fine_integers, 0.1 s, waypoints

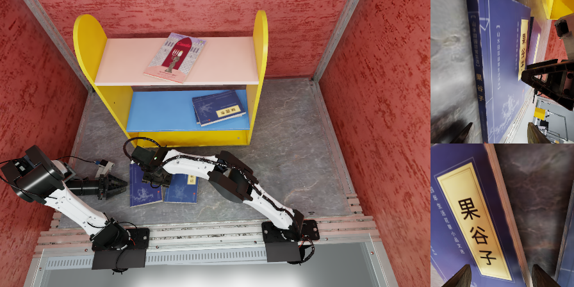R 212 195 23, 4 32 -95, -16 -93 -33, 56. L 192 319 35, 14 -89 -44, 8 -44 90, 48. Camera -125 -50 919, 49 0 -87, -4 -100 -2
21197,19460,2267,-28000,2311,-180,5556,19194,31886,3463,20234,1718,844,4849

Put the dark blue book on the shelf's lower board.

21254,19831,1756,-28014,2387,-222,5652,19488,31492,3136,20255,1746,1000,4734
